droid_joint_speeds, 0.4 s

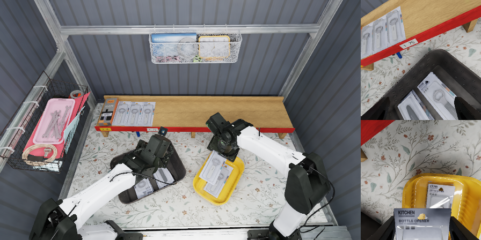R joints 33 100 81 -60 10 64, 321 -127 128, 24 -3 -97, -52 -85 -10, 67. L joints -38 74 53 -30 -30 -2, 318 160 174, 73 4 -69, -26 -90 -33, 88. Camera -107 54 902, 62 -1 -78, -2 -100 -1

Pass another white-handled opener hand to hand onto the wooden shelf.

[0.07, 0.08, 0.12, 0.05, -0.04, 0.00, 0.41, -0.46, -0.12, -0.08, -0.22, -0.28, -0.31, 0.04]
